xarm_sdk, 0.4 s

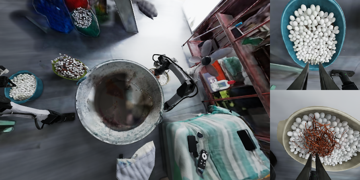R 347 -408 116, 2 3 -100, 24 -97 -2, 7. L 260 758 144, 0 1 -100, 9 -100 -1, 23. Camera 0 0 850, 24 -21 -95, -10 -98 19
right.set_servo_cartesian([346.7, -407.5, 116.1, -178.8, -1.4, 14.0])
right.set_gripper_position(65)
left.set_servo_cartesian([260.4, 757.8, 143.6, -179.5, 0.1, 5.4])
left.set_gripper_position(215)

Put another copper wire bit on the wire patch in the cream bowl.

right.set_servo_cartesian([349.3, -412.5, 104.7, -179.9, 0.1, 13.0])
right.set_gripper_position(43)
left.set_servo_cartesian([260.4, 757.8, 143.5, -179.4, 0.1, 5.3])
left.set_gripper_position(210)
